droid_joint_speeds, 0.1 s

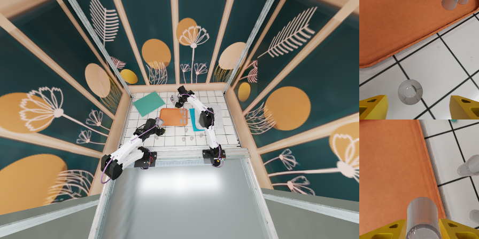R joints 32 134 129 -58 -18 -40, 460 11 140, 23 48 -85, 95 -31 8, 25. L joints -31 51 34 -32 7 -1, 213 154 124, 49 -43 -76, -57 -81 9, 51. Camera -167 -11 946, 49 0 -87, -3 -100 -2

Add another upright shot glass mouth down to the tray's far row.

[0.05, 0.07, 0.09, -0.07, 0.16, -0.04, 0.88, -0.16, 0.10, 0.01, 0.01, -0.22, -0.03, 0.44]
